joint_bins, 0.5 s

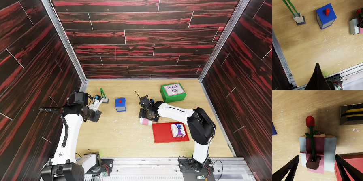R joints 45 108 76 -40 6 56, 303 -23 53, 29 13 -95, -19 -96 -19, 93. L joints 6 65 65 -68 11 25, 245 301 191, 38 -15 -91, -36 -93 1, 0. Camera -123 50 883, 64 1 -77, 0 -100 -1

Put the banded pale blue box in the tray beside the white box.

136 151 159 97 145 134 255 128 128 128 128 128 128 0
